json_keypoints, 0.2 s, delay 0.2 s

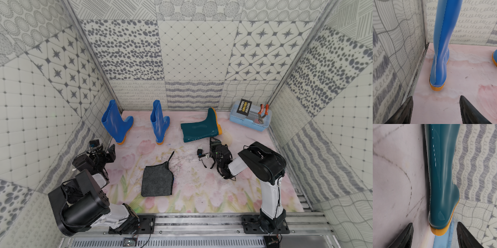R 432 -109 37, 94 17 -31, 30 8 95, 57. L 338 495 128, 96 10 -27, 10 -99 1, 61. Camera -43 64 801, 63 -1 -77, 0 -100 1
{"right": {"points": [319.3, -128.7, 74.1, 420.0, -112.0, 0.1, 443.2, -105.8, 73.2]}, "left": {"points": [222.9, 483.0, 160.6, 341.8, 454.2, 127.9, 333.6, 534.9, 127.4]}}

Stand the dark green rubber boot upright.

{"right": {"points": [330.3, -137.8, 71.4, 432.4, -125.1, -1.1, 455.1, -121.4, 71.1]}, "left": {"points": [222.8, 482.9, 160.6, 341.8, 453.5, 128.0, 333.4, 535.4, 127.3]}}
